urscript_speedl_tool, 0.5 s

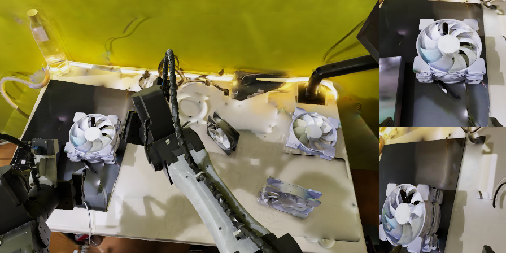R -115 614 377, -41 68 60, 88 48 6, 65. L -275 628 266, 3 60 80, 100 2 -4, 79. Camera 754, 0 85 52, 100 0 0

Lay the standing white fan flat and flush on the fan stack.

speedl(in_tool([0.011, 0.058, -0.097, -0.09, -0.20, -0.44]), a=5) # right
rq_move(77) # right
speedl(in_tool([0.001, -0.002, -0.001, 0.01, 0.00, 0.01]), a=5) # left
rq_move(36) # left
